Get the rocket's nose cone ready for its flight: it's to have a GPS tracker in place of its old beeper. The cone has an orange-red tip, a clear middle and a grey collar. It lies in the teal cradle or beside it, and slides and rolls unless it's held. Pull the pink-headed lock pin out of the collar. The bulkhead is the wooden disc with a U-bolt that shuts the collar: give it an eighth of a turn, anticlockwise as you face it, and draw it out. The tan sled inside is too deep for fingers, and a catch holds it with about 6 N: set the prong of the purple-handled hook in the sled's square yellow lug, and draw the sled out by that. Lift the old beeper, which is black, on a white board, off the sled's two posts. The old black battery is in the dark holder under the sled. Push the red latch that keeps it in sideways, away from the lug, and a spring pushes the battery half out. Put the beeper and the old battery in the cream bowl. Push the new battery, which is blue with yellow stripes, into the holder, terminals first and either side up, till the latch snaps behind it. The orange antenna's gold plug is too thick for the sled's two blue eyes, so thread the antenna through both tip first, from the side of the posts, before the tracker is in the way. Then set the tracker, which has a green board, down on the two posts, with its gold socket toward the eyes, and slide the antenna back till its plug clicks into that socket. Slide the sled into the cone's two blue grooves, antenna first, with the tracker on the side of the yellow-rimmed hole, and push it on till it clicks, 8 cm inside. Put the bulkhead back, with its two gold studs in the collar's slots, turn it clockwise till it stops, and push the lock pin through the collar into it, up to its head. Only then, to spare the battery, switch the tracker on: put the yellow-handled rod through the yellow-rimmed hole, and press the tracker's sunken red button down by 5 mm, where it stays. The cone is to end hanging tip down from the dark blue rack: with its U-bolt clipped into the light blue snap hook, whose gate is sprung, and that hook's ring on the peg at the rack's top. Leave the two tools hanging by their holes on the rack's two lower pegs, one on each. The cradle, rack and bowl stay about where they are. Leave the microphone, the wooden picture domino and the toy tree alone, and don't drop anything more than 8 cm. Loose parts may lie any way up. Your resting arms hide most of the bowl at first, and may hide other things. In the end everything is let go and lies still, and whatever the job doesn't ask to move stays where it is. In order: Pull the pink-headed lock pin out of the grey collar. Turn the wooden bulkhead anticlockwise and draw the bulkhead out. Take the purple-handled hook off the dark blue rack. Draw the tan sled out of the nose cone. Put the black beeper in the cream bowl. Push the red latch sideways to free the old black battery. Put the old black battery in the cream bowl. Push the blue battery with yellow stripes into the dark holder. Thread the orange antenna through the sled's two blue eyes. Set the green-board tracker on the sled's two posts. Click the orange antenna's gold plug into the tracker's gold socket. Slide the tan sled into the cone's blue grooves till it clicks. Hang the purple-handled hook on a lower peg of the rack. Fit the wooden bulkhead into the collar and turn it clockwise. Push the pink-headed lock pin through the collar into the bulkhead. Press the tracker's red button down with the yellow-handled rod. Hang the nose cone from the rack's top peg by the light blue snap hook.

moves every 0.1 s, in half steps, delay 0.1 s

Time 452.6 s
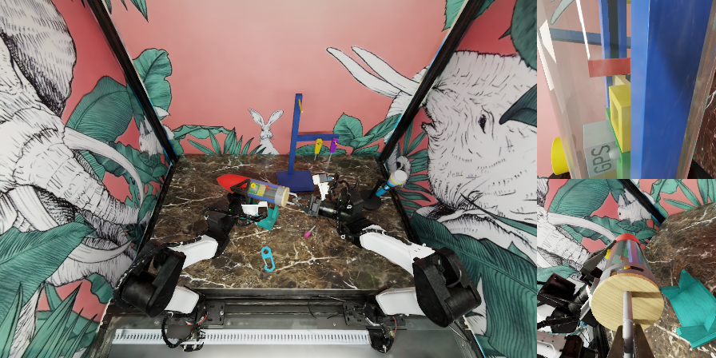C552 R526668356408511538532577555006 L487672375544501590509599494070

R504500499452502521495 L503496497
R504500499456502519495 L503496497
R504500499460502518495 L503496497
R506500498466502516495 L503496497
R506500498468500515495 L503496497
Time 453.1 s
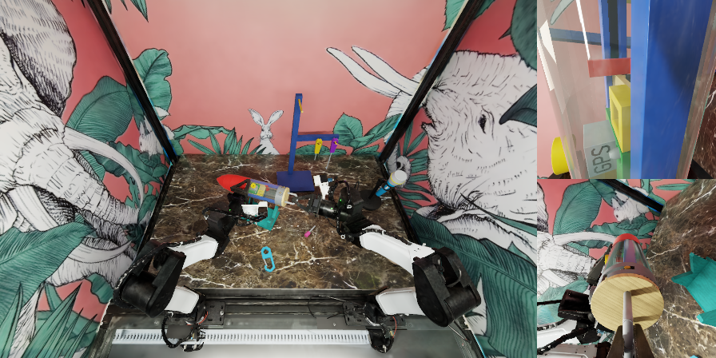C552 R526668356408511538524592532006 L487672375544501590509599494070

R504500499471502512495 L503496497
R504502499472504511495 L503498497
R504502499479502510495 L503498497
R500500500500500500495 L503496497
L503496497
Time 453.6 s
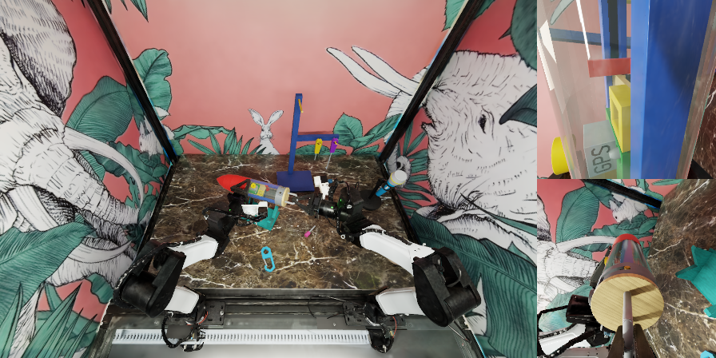C552 R526668357408511538521595524006 L487672375544501590509599494070

L503496497
L503496497
R500500500498500501527 L503496497
R500500500498500501527 L503496497
R501500502498500501520
R507504502 L475496514500486497490
R507504502 L471496515500486497490
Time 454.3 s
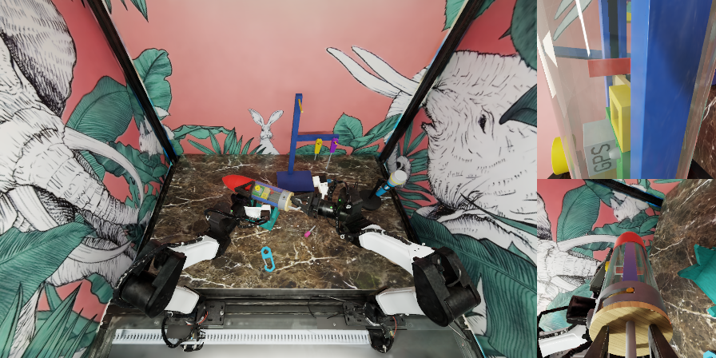C552 R525667356408510537520595524031 L492672372550501586507600494070

R507504502 L472498514500486497490
R504504502 L476498512500488497490
R503504500 L478498511500488497490
R503506500 L482500510499490498490
R503506500 L487502506499492498490
R502506499 L494504502
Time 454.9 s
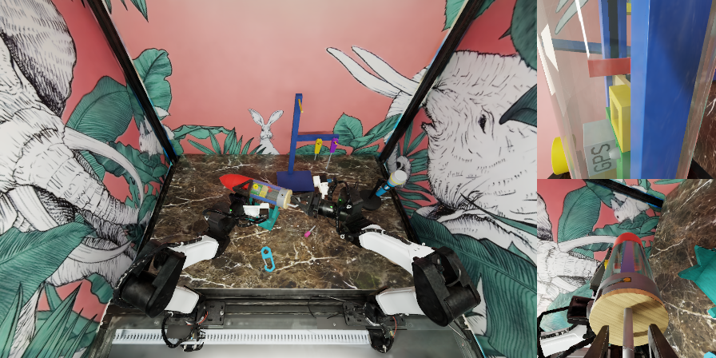C552 R525667356408510537520595524031 L489671374547500588508600495070

R502506499 L498504501
R500506497
R500506497 L502504499
R500506497 L502504499
L502504499
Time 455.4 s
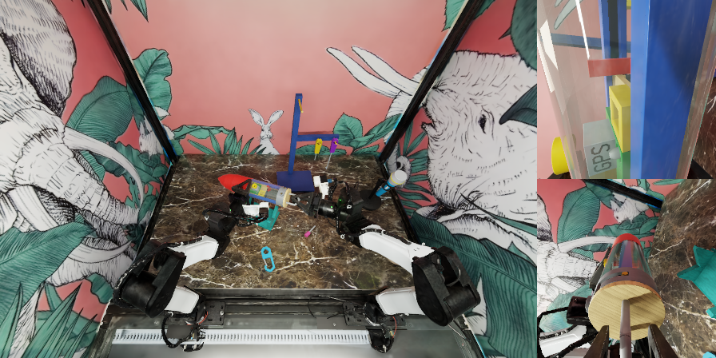C552 R525668357408510538520595524031 L488671374545500589509599495070

L502504499
L503504497
L502504499
L502504499
L502504499
L502504499
L502504499
L502504499
R527500485499498498500 L502504499
R553502470
R558500466499496496500
R555486471501504489509 L498500501497500500490
